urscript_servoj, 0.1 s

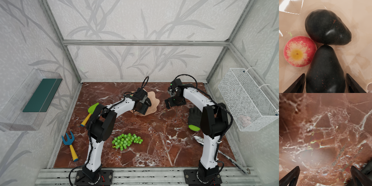R joints 14 118 96 -56 0 -2, 433 -193 81, 20 6 -98, 28 -96 0, 93. L joints -33 119 87 -30 -2 -2, 424 39 59, 40 -23 -89, -50 -87 0, 72. Camera -124 65 893, 64 -2 -77, -1 -100 1
servoj([0.2489, 2.0573, 1.6822, -0.9767, 0.0068, -0.0338]) # right
rq_move(1) # right
servoj([-0.5691, 2.0750, 1.5113, -0.5274, -0.0264, -0.0306]) # left
rq_move(58) # left

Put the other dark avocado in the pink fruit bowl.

servoj([0.2143, 1.9779, 1.6287, -0.9740, 0.0140, 0.0043]) # right
servoj([-0.5637, 2.0346, 1.4922, -0.5529, -0.0204, -0.0218]) # left
rq_move(54) # left
